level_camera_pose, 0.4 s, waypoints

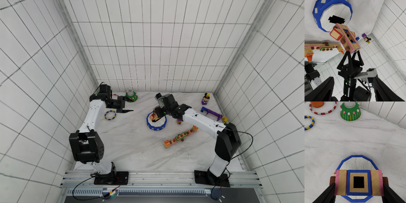R 50 693 519, -41 69 59, 82 0 57, 63. L -130 623 493, 80 52 30, 5 -55 83, 55. Camera 893, 0 76 65, 100 0 0
R513673380459569559582500557063 L467656373580552530505445583055

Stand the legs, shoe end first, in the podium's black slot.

R512675381457571557580500560022 L468655373581550529506444582056
